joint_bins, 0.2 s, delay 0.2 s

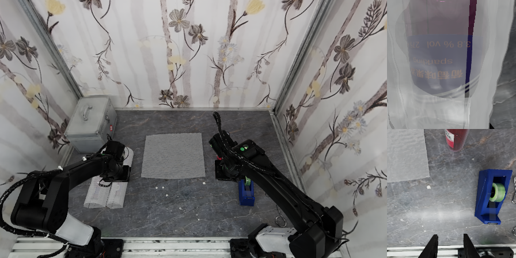R joints 33 74 71 -75 8 33, 220 -188 186, 24 -1 -97, -2 -100 0, 32. L joints -9 90 46 -34 -2 -11, 288 266 21, 22 1 -98, 2 -100 -1, 58. Camera -125 -56 883, 63 -1 -77, 0 -100 1

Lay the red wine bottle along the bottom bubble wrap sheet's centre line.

132 142 137 122 136 109 255 129 121 140 107 129 129 180
